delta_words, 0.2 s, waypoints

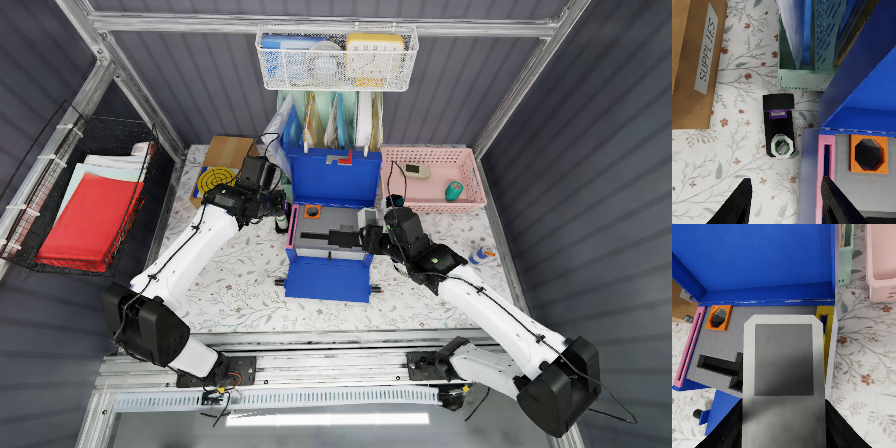R 103 675 322, -37 69 62, 91 40 10, 50. L -168 666 410, 5 84 55, 100 -6 1, 51. Camera 850, 1 89 46, 100 -1 0

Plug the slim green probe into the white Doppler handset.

R left 19 up 24 away 17 tipaway 15 ccw 2 close 41 L right 15 up 34 near 35 tipnear 1 cw 8 tipright 2 close 1
